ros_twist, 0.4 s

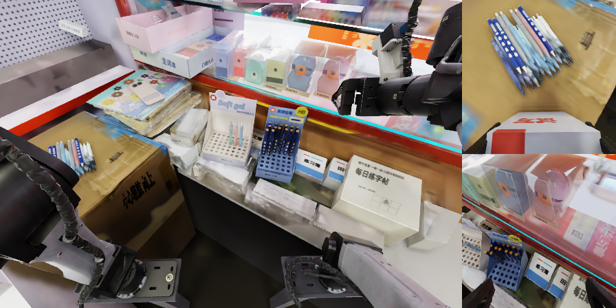R 271 -271 378, 84 0 -55, 1 -100 2, 93. L 163 464 219, 63 1 -77, 4 -100 1, 82. Camera -91 10 605, 67 -2 -74, -2 -100 1

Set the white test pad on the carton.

right_twist: {linear: {x: 0.000, y: 0.000, z: 0.000}, angular: {x: 0.00, y: 0.00, z: 0.00}}
right_gripper: {position: 0.093}
left_twist: {linear: {x: 0.038, y: -0.047, z: 0.104}, angular: {x: 0.39, y: 0.21, z: 0.23}}
left_gripper: {position: 0.081}
